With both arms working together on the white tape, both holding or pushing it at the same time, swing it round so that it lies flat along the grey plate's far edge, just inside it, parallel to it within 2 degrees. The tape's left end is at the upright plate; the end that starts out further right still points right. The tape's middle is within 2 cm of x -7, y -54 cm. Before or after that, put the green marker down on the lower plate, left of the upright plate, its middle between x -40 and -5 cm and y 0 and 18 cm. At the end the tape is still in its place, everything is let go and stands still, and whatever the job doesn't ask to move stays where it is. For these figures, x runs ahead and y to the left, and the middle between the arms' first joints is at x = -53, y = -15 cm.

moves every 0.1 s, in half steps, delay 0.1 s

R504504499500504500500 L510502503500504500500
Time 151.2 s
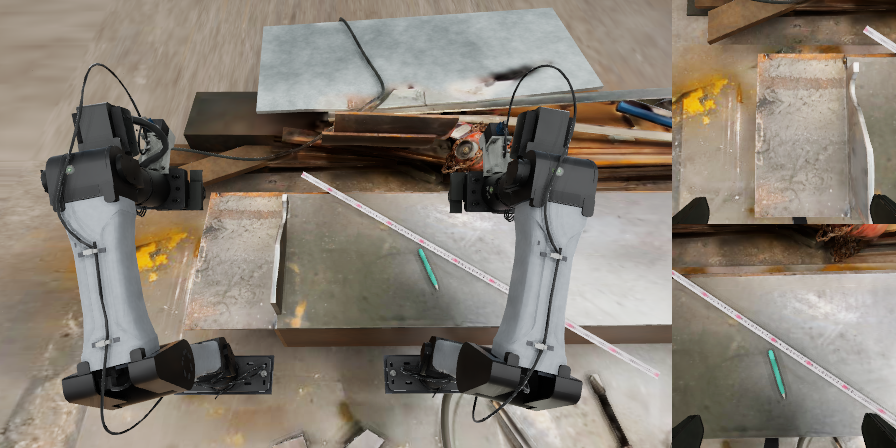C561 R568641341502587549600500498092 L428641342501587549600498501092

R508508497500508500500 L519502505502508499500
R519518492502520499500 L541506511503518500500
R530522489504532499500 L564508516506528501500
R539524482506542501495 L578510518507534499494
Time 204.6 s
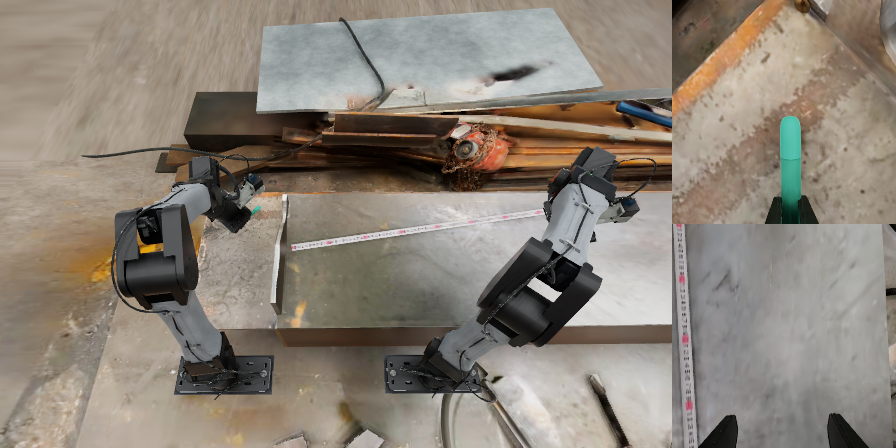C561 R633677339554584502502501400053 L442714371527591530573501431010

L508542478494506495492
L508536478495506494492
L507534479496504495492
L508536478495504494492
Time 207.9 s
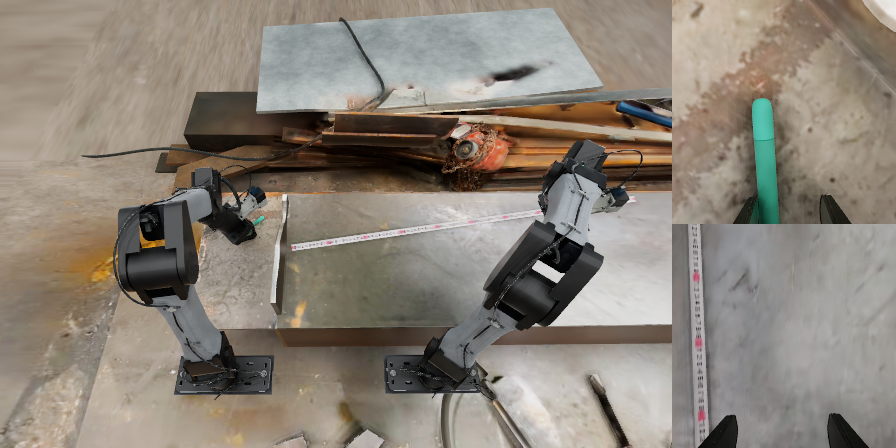C561 R636683349554584503506500400053 L444718362533593516569487429036

R511520550502498496500 L535364549533518497500
R509520551 L556364543533522494500
R511522550500498497500 L564370534531522491500
R508524549500498497500 L577382531531522488500
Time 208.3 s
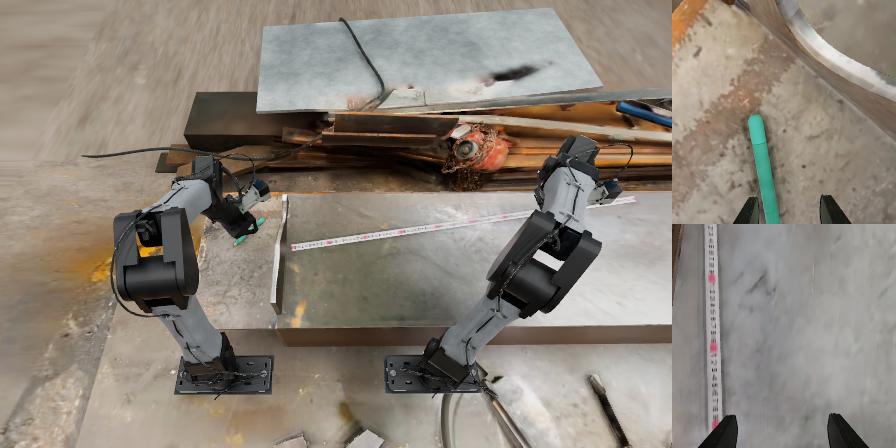C561 R637686355555584504507500400053 L449708363535592516563490423036

R508524549500496497500 L589392527530522487500
R508524549 L594398520529522485500
R508528549499496496500 L599406516525520483500
R509530547 L599414516525518483500
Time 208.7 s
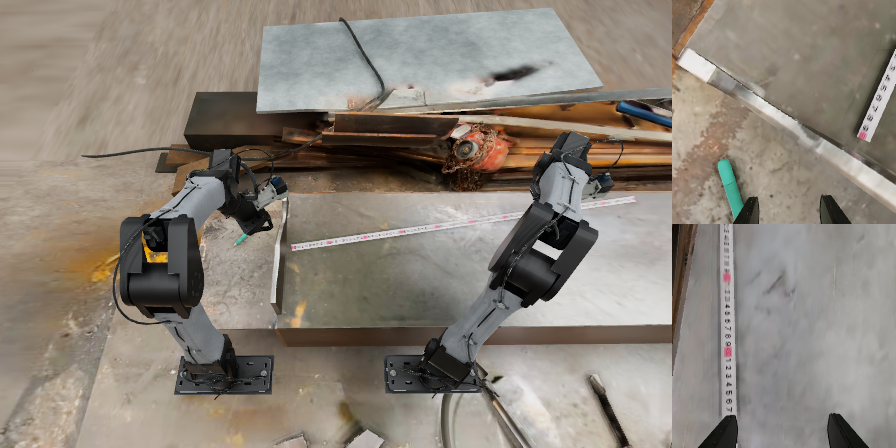C561 R638690361555583505509500400053 L461703362539591516553492415036

R509530547 L604420516524516482500
R507530545499496498500 L613430511523518477500
R507532545 L613442508520518477500
R506534543500496497500 L605450502517516479500
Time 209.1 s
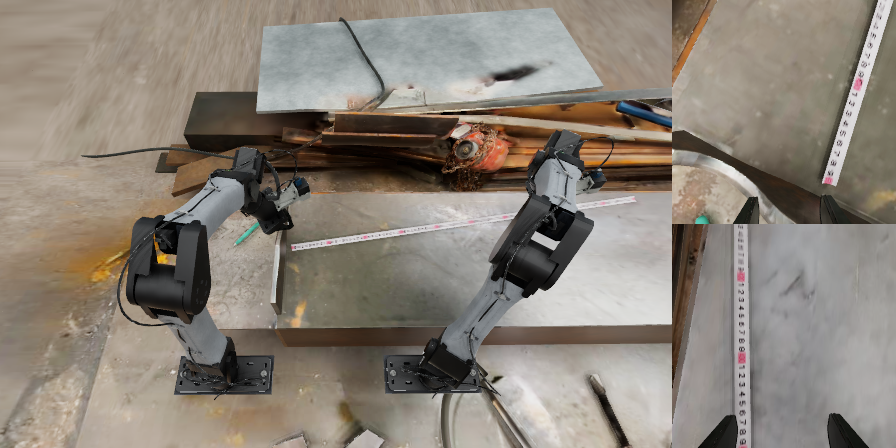C561 R640694367556583505510499401053 L476700363544588517543496410036

R505534542 L603464496512516480500
R504534538 L602478491510516480500
R504534535498496497500 L600488488505516481500
R504532535 L597498485502518483505
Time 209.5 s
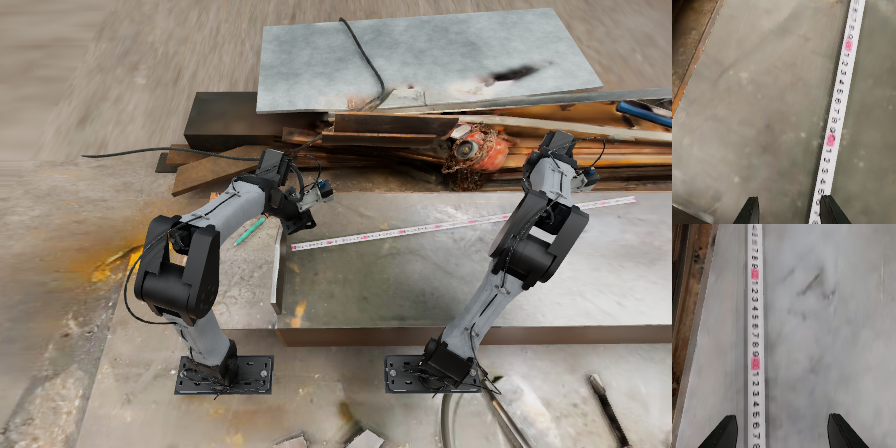C561 R641699372556582506512499401053 L492702361550585516533498406037

R502534532 L599500486504518482505
R502532532500496497500 L593498489504516482500
R501526524 L568488490502512483500
R499520518 L559486492500510484500
